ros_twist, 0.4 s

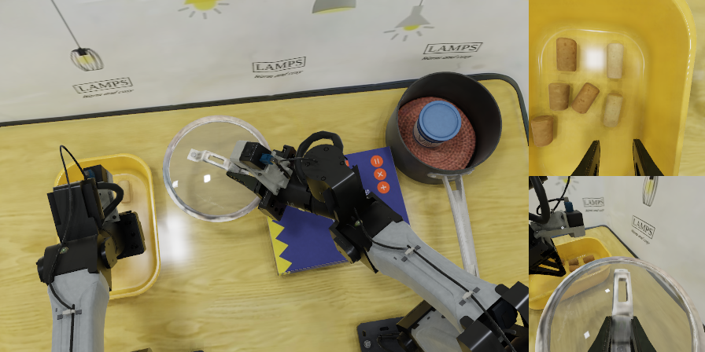R 295 30 163, 49 79 -37, 85 -53 0, 18. L 248 233 70, 31 -7 -95, 5 -100 9, 31. Camera 59 24 1056, 24 -4 -97, -16 -99 0

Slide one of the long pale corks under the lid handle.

right_twist: {linear: {x: 0.001, y: 0.000, z: -0.001}, angular: {x: 0.00, y: 0.00, z: 0.00}}
right_gripper: {position: 0.000}
left_twist: {linear: {x: 0.000, y: 0.000, z: -0.001}, angular: {x: 0.00, y: 0.00, z: 0.00}}
left_gripper: {position: 0.030}
